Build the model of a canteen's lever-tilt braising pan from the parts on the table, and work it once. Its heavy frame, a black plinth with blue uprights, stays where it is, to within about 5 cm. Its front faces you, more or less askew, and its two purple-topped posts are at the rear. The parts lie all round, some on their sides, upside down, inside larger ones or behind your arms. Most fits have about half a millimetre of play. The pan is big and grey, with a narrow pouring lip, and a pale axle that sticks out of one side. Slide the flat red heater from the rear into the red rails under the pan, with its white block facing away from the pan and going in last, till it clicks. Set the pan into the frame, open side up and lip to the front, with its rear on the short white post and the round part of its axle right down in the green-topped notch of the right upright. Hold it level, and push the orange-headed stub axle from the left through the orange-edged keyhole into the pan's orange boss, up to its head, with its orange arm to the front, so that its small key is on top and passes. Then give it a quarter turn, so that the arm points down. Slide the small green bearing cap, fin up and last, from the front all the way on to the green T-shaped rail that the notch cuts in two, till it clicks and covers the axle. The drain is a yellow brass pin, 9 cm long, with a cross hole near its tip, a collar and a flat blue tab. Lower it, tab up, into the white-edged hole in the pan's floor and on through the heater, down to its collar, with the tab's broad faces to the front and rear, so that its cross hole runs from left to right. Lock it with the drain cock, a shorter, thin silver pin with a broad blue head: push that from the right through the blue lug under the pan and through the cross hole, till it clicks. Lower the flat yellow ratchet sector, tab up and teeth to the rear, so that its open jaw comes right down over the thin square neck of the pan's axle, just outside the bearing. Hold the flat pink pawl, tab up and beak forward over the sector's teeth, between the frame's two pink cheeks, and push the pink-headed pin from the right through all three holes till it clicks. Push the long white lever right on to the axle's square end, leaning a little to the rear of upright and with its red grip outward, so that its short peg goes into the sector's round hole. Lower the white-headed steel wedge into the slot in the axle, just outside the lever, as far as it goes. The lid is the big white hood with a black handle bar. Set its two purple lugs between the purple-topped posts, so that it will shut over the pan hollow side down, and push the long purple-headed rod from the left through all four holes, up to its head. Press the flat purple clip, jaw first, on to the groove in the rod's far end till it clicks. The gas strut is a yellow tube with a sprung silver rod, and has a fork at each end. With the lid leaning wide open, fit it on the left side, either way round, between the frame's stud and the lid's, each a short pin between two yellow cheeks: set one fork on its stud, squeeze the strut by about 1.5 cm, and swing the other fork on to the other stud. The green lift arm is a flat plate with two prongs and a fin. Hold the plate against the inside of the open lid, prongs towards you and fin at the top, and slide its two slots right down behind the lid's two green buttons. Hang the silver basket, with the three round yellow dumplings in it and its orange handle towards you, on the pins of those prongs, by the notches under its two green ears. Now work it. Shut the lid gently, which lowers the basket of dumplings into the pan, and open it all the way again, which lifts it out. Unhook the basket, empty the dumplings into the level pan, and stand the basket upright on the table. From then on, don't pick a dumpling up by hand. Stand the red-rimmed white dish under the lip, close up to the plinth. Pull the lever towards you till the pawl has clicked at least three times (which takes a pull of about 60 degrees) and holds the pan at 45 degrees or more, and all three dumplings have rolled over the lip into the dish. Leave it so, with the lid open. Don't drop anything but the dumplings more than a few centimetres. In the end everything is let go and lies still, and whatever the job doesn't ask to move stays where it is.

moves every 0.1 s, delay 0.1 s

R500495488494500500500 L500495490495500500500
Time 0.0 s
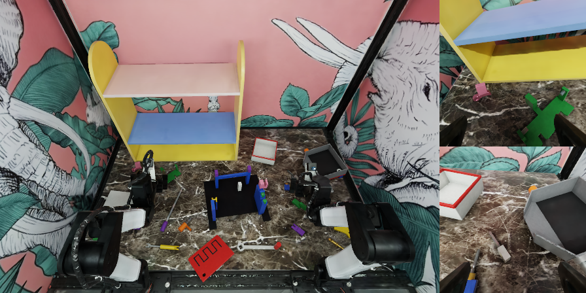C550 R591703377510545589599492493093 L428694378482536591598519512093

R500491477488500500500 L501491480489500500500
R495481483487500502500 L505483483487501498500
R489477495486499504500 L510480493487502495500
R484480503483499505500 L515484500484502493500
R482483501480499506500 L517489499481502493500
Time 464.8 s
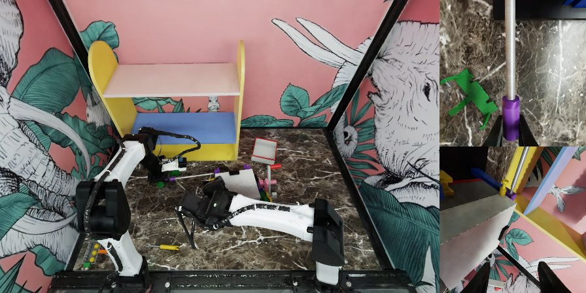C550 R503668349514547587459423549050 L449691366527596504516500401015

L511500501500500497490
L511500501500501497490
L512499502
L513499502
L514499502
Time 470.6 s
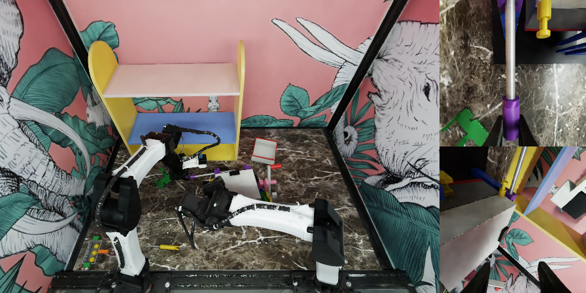C550 R503668349514548587459423549050 L469692369533594503516497401015

L505497502
L502497501
L501497501
L501497501
L501497501
L500497501
L500497501
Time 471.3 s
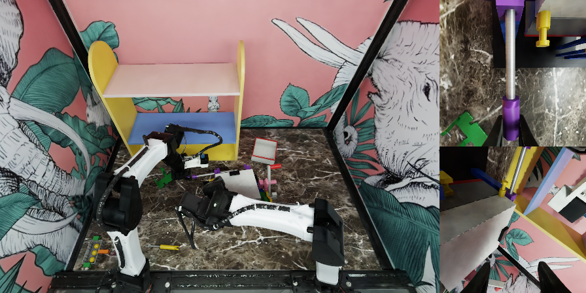C550 R503668349514548587459423549050 L471692369533594503516497401015

L500498501
L500498501
L500498500
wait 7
L506498501
L511498502
L514498503500500499490
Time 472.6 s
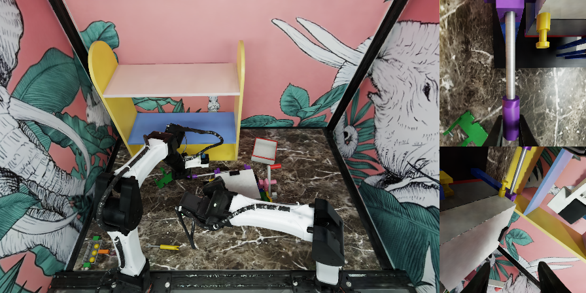C550 R503668349514548587459423549050 L471692369532595504515499401015

L514498502
L514500502499499497490
L515500502499499496490
L517500502499500496490
L518501503499500496490
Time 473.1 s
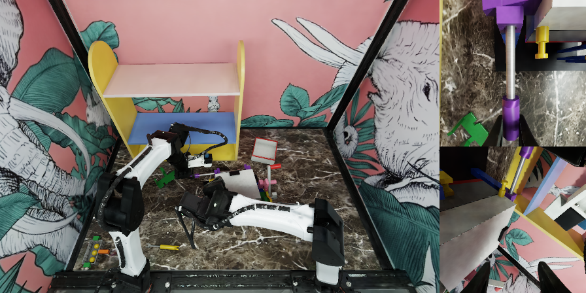C550 R503668349514548587459423549050 L473691370530595505515500401015

L519501503498500496490
L515501502498500496490
L512501501498500496490
L509501500498499496490
L509501500498499496490
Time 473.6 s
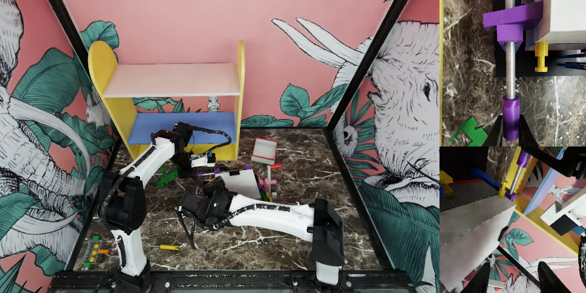C550 R503668349514548587459423549050 L476691370531595505514500401015

L508501501498499496490
L508501500498499496490
L507501500498500497490
L505501500
L503500500
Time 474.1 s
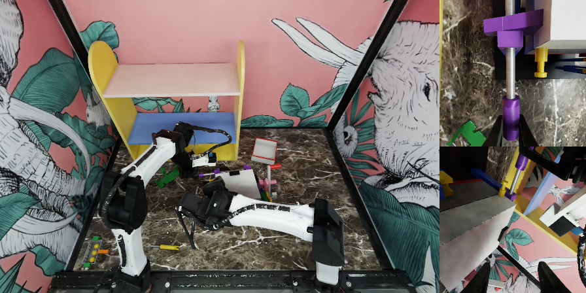C550 R503668349514548587459423549050 L478691370532595503515498401015

hold
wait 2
L503499500500499499490
L507499501
L508499501
L509498502
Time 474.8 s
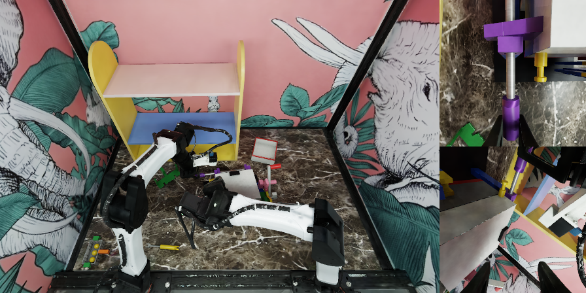C550 R503668349514548587459423549050 L479691370533594503516497401015

L509498502
L509497503
L510497503
L511498503
L509498502
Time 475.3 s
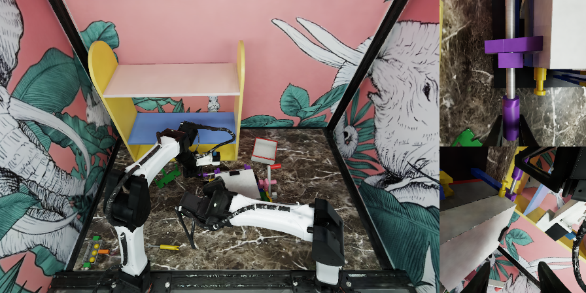C550 R503668349514548587459423549050 L482691371534594502516496401016

L506498502
L504498502
L504498502
L504498502
L504498502
L503498502
L501498502
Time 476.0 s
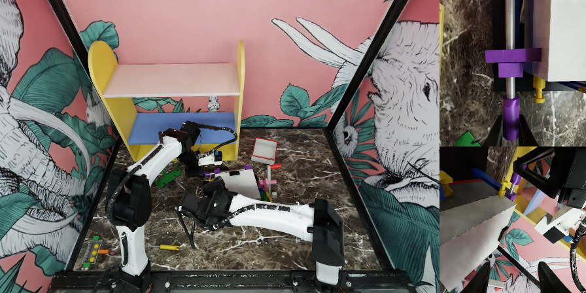C550 R503668349514548587459423549050 L484691371534594502516497401016

L499499501
L498499501
L498499501
L498499501
L498499501
L498499501
L498499501
L498499501
L498499501
L504498502501501499490
L509498502502501498490
L512497503502501497490
L515497504502501496490
L516496504502502496490
L518496504502502496490
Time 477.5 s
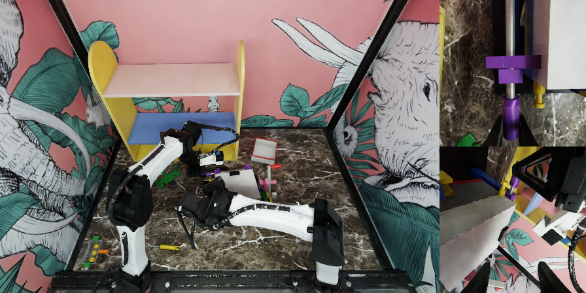C550 R503668349514548587459423549050 L485691371534594503516497401015

L519496504502501496490
L520496504502501496490
L517496504502502496490
L514496504502502496490
L512496503501501496490
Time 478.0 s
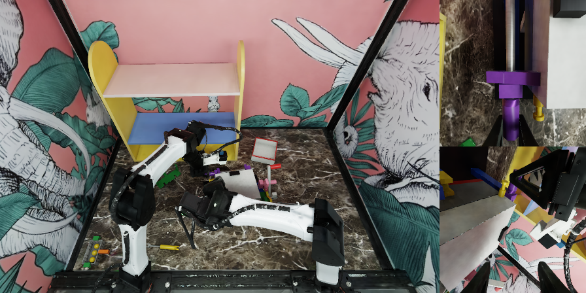C550 R503668349514548587459423549050 L488691372534594503516498401016

L510496503501502496490
L510497503502502496490
L510497503502502496490
L510497503502502496490
L510497503502501496490
L509497503502501496490
L509497503502501496490
L508497503502501496490
L508497503502501496490
L508497503502501496490
L508497503502501496490
L508497503502501496490
L508497503502501496490
L508497503502501496490
L508497503502501496490
R514500496493503505488 L503498502501500498490
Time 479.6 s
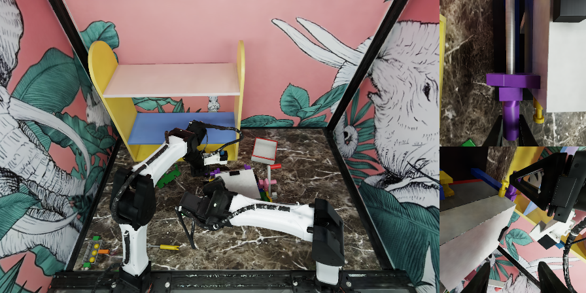C550 R503668349514548587459423549050 L489691372534594503516497401015

R529499492487507509488 L497500501500499500490
R528498492488506508493 L498500501
R537493490487508510500 L498500501500500500514
R542494488486510512500 L498500502500500500510
R539498488486509510500 L498500502500499500508
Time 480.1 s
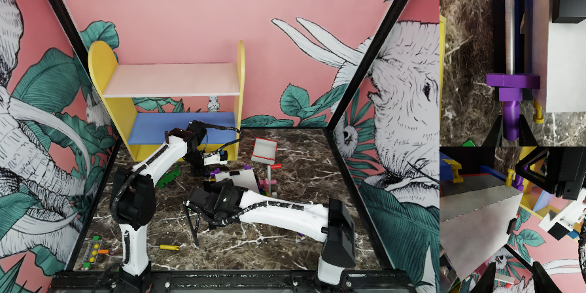C550 R510667347514558580470425559038 L491689372538592503513498401021

R542499488485510511500 L477514501498495510500
R544501487484511513500 L468523500496492514500
R535504488487509510500 L463525500496491516500
R537506488486509510500 L462521497495493517500
R537510487485509510500 L463512496496494517500
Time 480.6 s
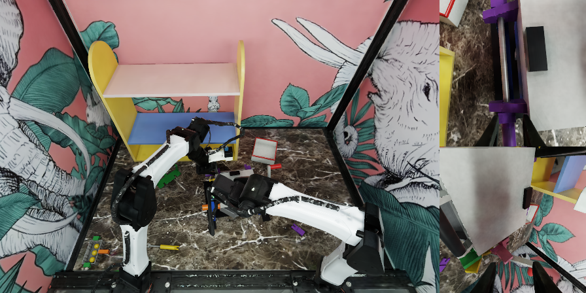C550 R525664344514571569489432572038 L496686372547588503510498400025

R533513488487507508500 L470506496498496515500
R536514488487508510500 L475498500500497513500
R535516487487509512500 L475491503502497512500
R529515490488508511500 L475491505503496512500
R528516490489508513500 L465485508505490511500
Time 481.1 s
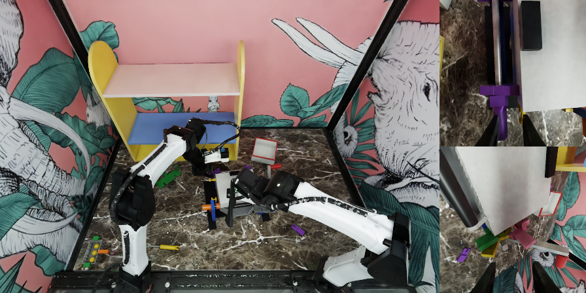C550 R541669341513583555508444583038 L492685370544590498512492401025

R526520487489508515500 L455480508506484510500
R524520487490507513500 L454480509505483510500
R522519487490506514500 L450483505505481510500
R519520486490506515500 L449489503504479510500
R518521487491505513500 L452496502503480510500
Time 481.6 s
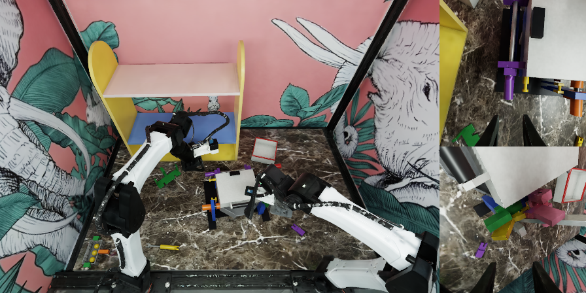C550 R552675337508589544524455586038 L483675370546589508526495404025

R519523485491505514500 L449494502504478509500
R518525485491505515500 L448492502505477509500
R516523487492504513500 L453496502504479509500
R515523487492505513500 L453495501505478509500
R515525488492505514500 L452497500505477509500
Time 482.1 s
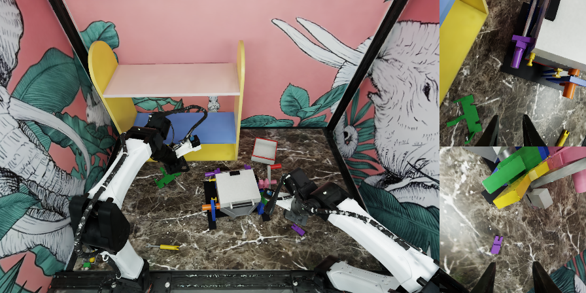C550 R564684332501594534542469585038 L469669366545587519547496412025

R515524489492505512500 L455500499503479509500
R516525488492505513500 L452498498504477509500
R515526489493505514500 L451498496504475508500
R512523490494504512500 L456502496503478509500
R512523489495507512500 L455501495504477508500
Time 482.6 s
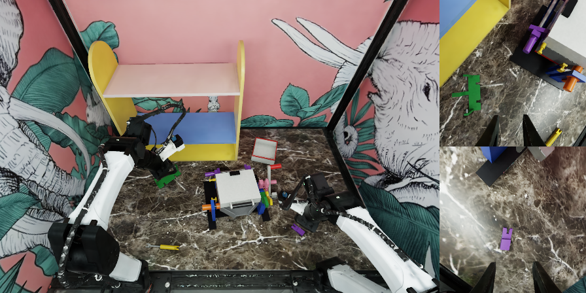C550 R575694328494597524558484580038 L457665361541585531566496425025

R513523489496509513500 L455502494504476508500
R512520490497509511500 L458505495503478508500
R505526491498506510500 L456503493504476507500
R498532495499503510500 L454503491504473507500
R496526497499501508500 L450506485504470506500
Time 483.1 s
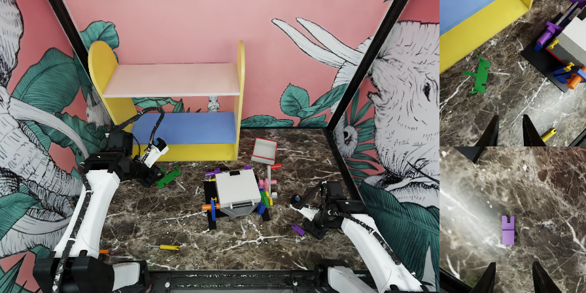C550 R581704324488598519571495570038 L448663355536583543580496441025

R496514501501500506500 L451505484504469506500
R493502505503498505500 L460505492503476507500
R494501503502498504500 L463507494502478507500
R494502500501498504500 L464510495502479507500
R494502498500498504500 L464512492501478507500
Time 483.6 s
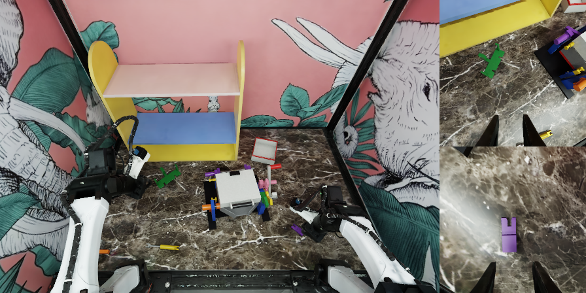C550 R582708324485597519573497569038 L438663346527579556593494464025

R495502498500498503500 L468508495501482508500
R497501498 L470506498501484508500
L470509499500484509500
L471511498500485508500
L472509498500485509500
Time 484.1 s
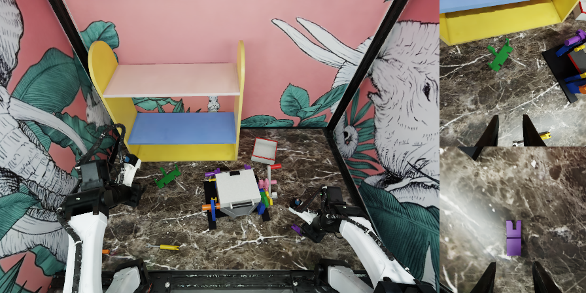C550 R580709323482597519571500570038 L435664342522577560596493474025

L471507499500485509500
L472507499500486509500
L471508498499485509500
L472508500499487509500
L474506502499489509500
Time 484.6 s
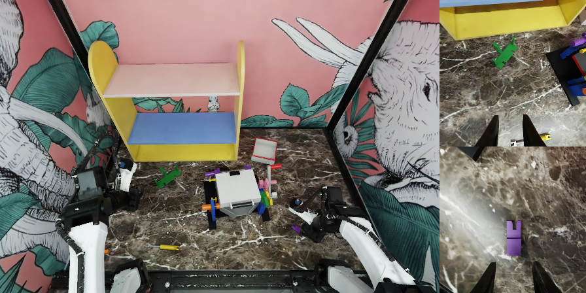C550 R580709323482597519571499570038 L433665339518575564598492481025

L476506504498490509500
L477506504498491509500
L478506504498491509500
L478506505498492509500
L479506504498492509500
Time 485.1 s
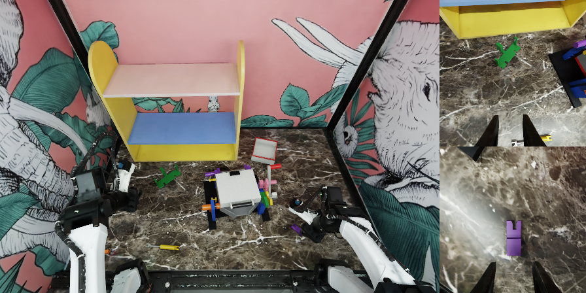C550 R580709323482597519571499570038 L431665339516575565598493484025

L482505502498493508500
L486504500498494507500
L489503500498496505500
L493502499498497503500
L497501499
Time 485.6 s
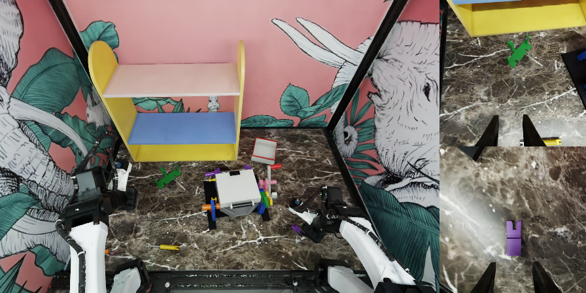C550 R580709323482597519571499570038 L427667340508577564599499490025

hold
hold
hold
L502499500
L502499500
L502499500
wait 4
R502493498496499496508
R504487495493498492508
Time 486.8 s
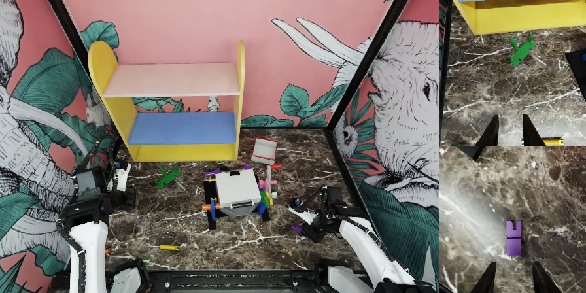C550 R580709323483597519571499570040 L426667340505577563600500492025

R503490497493498492505
R502496500496499494500
R501504500497500496500
R501506500497500498500
R499508501
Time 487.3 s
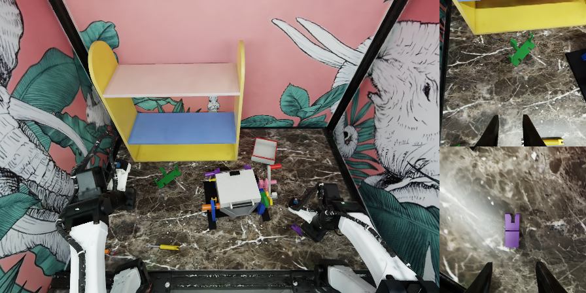C550 R582707322490599514570498572045 L426667340506577563600500491025

R499508500
R499505501
R498502502
R498501503
R498501503
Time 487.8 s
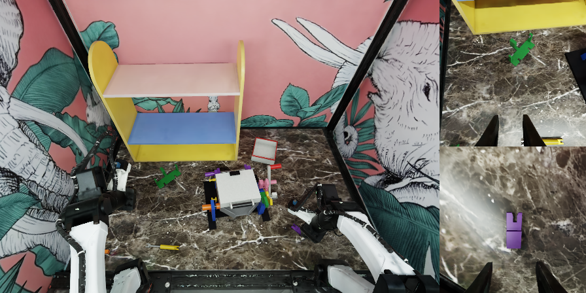C550 R582709322490599512570499571045 L426667340506577563600499491025

R498501502
R499501502
hold
hold
hold
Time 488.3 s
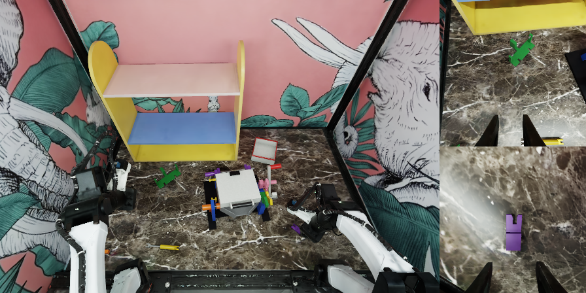C550 R581709322490599512570499572045 L426667340506577563600500491025

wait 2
R499507501500500499500
R498514502499500499500
R498518502
R499517502
R500510504
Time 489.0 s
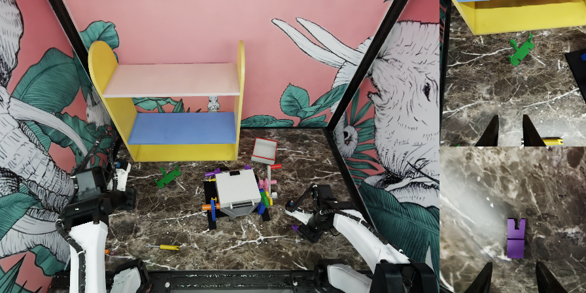C550 R581713322491599509569500572045 L426667340506577563600500491025

R499508505501501500500
R499508504
R499510502
R500510500
R500510501
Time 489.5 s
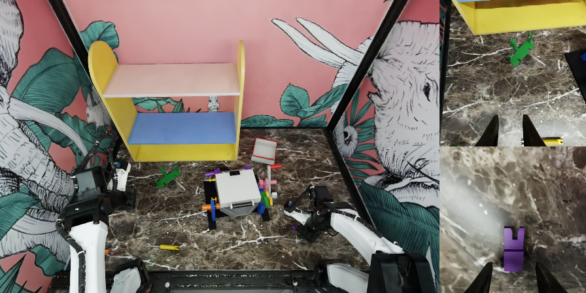C550 R580717323491599510570500572045 L426667340506577563600500491025

R499508501
R500505501
R500502500
hold
hold
R500502500
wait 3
R500502500
R500502500
R500502500
R500502500
R500502500
R500502500500501500460
